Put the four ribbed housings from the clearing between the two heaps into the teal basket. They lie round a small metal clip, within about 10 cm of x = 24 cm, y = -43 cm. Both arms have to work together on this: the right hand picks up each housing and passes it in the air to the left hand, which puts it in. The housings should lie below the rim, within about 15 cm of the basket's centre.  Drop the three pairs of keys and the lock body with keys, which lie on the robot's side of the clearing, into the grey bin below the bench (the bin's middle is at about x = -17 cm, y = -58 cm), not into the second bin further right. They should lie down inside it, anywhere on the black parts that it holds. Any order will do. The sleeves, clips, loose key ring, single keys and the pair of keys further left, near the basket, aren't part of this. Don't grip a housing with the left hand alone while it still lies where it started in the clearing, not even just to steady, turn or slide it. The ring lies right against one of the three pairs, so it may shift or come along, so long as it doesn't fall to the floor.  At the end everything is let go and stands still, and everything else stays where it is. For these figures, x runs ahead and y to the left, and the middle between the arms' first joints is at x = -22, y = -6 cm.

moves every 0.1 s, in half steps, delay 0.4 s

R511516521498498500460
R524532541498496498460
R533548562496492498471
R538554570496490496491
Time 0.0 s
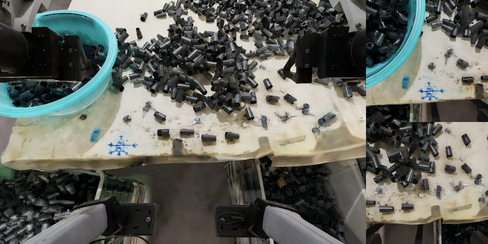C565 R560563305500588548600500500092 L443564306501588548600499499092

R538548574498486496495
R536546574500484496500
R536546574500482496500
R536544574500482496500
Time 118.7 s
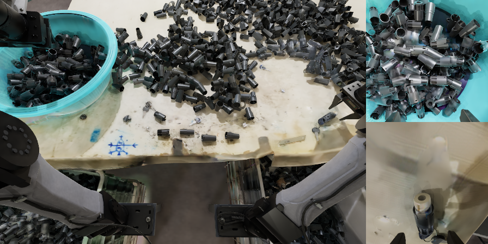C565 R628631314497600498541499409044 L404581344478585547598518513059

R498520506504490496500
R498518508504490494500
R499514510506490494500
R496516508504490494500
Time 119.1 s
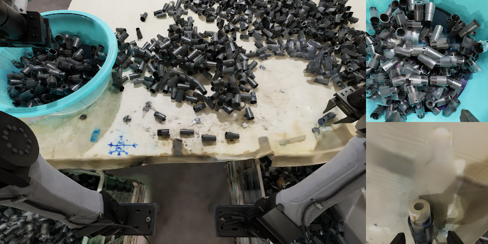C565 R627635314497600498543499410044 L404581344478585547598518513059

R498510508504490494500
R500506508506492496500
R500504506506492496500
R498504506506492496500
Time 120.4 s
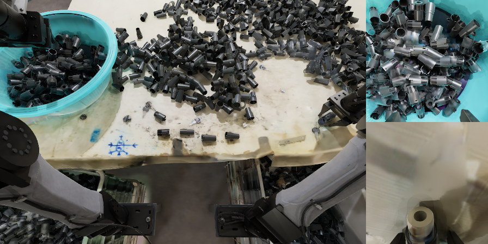C565 R627638314499600498547499412034 L404581344478585547598518513059

R498504506502500500478
R498504506
R498504506
R498504506
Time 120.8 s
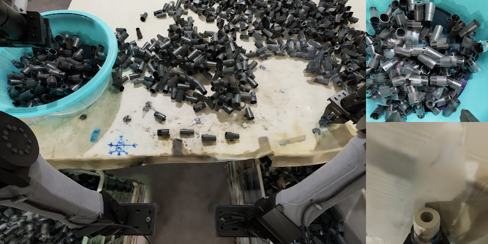C565 R627638314499600498547499412023 L404581344478585547598518513059

R498504506
R498504506
R498504506
R498504506
R498504506
R500504506
R500504506
R498504506
R498504506
R498504506
R500504506
R500476504
R500448502
R503424488
R507402474
R509398446
R512396427
R519408407
R516430391
R508456386
R508468394
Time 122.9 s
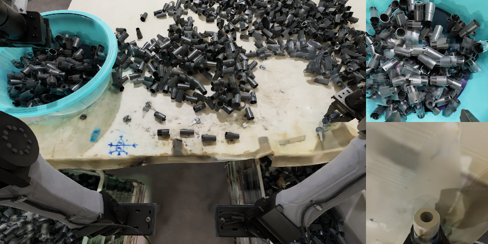C565 R628631312500600500549500413023 L404581344478585547598518513059

R514472401
R521472407
R525476411504498494490
R527482411504498492490
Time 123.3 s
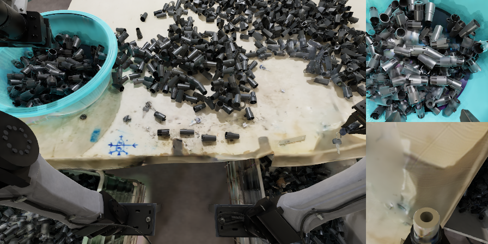C565 R630628294497600498548500412023 L404581344478585547598518513059

R527488415504498492490
R527492415504500492490
R529494419504500492490
R527496419505500490490
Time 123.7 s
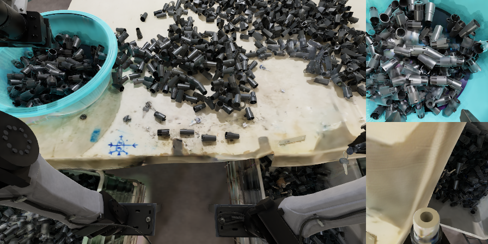C565 R632630280495600498548500412023 L404581344478585547598518513059

R526502421505498490490
R526504423503498490490
R530508426503498490490
R530514428503500490490
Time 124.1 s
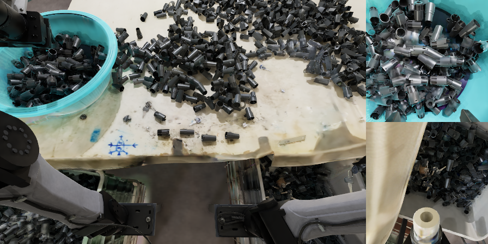C565 R634636267494600498547501412022 L404581344478585547598518513059

R526526429502500492490
R522536431
R520548437
R517562441
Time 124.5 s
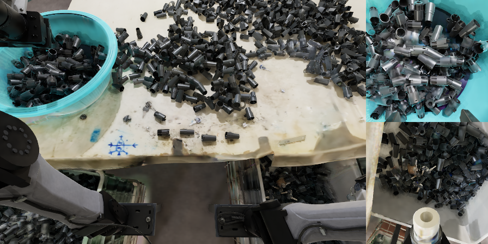C565 R636640258496600499548501412022 L404581344478585547598518513059

R513572451
R510576457
R512548471500500498522
R511522481500502498522
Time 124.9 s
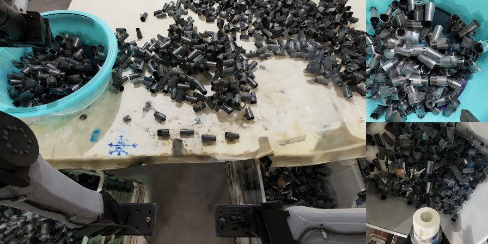C565 R639648248499600500548501412022 L404581344478585547598518513059

R513500487500502498519
R507496486
R503496486
R501496486
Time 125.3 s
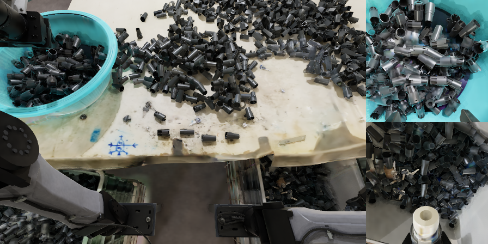C565 R639658245499600500549501413043 L404581344478585547598518513059

R499474490500504502540
R496452498500504502540
R494430504500502502530
R496408508500502500510
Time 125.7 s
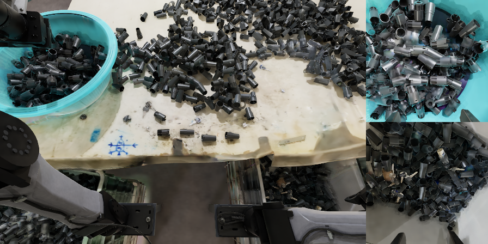C565 R640658244499600500549500413053 L404581344478585547598518513059

R499392510500502496505
R499388512
R491394512
R487398513
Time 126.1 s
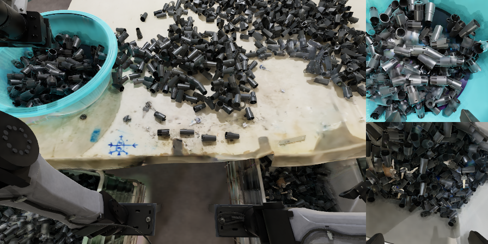C565 R638655243497600500549502413091 L404581344478585547598518513059

R485422513
R487442513
R489460511
R491466510
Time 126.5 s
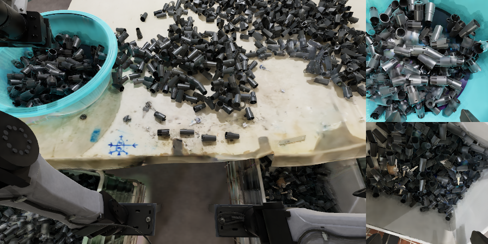C565 R639642243499600500549501413091 L404581344478585547598518513059

R497466510
R501468510
R504476506
R502490502
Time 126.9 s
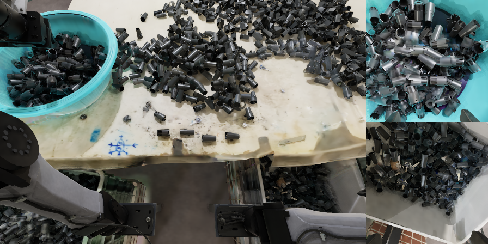C565 R637639244497600500548501413091 L404581344478585547598518513059

hold
hold
hold
hold
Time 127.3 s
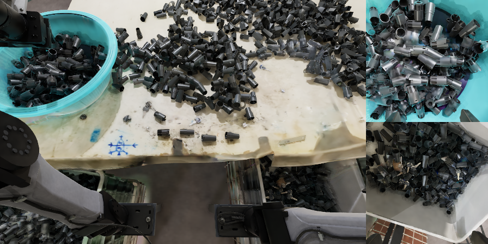C565 R638635245499600500548501412091 L404581344478585547598518513059

hold
hold
hold
hold
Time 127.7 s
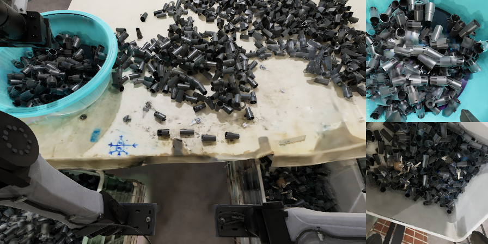C565 R638635245499600500547501412091 L404581344478585547598518513059

hold
hold
hold
hold
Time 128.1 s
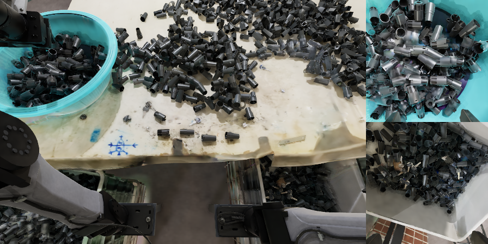C565 R638635245499600500547501412091 L404581344478585547598518513059

hold
hold
hold
hold
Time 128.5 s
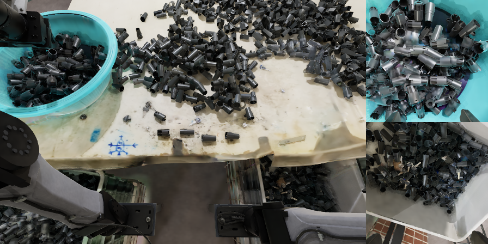C565 R638635245499600500547501412091 L404581344478585547598518513059

done
